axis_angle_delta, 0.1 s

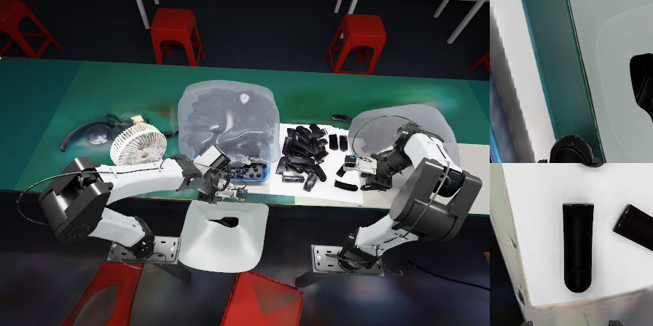R 239 -377 76, 3 21 -98, 98 -20 -1, 48. L 185 86 46, 17 -33 -93, -95 21 -24, 28. Camera -154 9 842, 50 1 -87, 5 -100 2

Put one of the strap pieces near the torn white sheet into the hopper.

right position: 0.2 0.4 -1.2; rotation: 0.25 -0.44 -0.86 0.1; gripper: 4.7
left position: -3.5 0.4 1.5; rotation: -0.72 0.56 0.42 3.5; gripper: 2.2
